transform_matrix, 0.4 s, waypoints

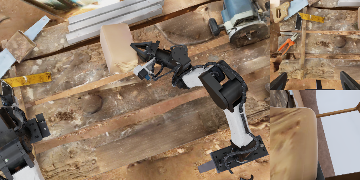R 496 -55 140, 66 75 7, 8 -16 98, 3. L 280 358 312, 49 0 -87, 1 -100 1, 94. Camera -12 115 1299, 28 -10 -95, -33 -94 0
right matrix: -0.751 0.079 0.655 0.496 0.639 -0.160 0.752 -0.055 0.165 0.984 0.070 0.140; gripper: 0.003
left matrix: 0.872 0.014 0.490 0.280 0.015 -1.000 0.002 0.358 0.490 0.005 -0.872 0.312; gripper: 0.094

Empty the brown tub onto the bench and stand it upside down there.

right matrix: -0.765 0.198 0.613 0.488 0.514 -0.387 0.766 -0.041 0.389 0.901 0.194 0.138; gripper: 0.000
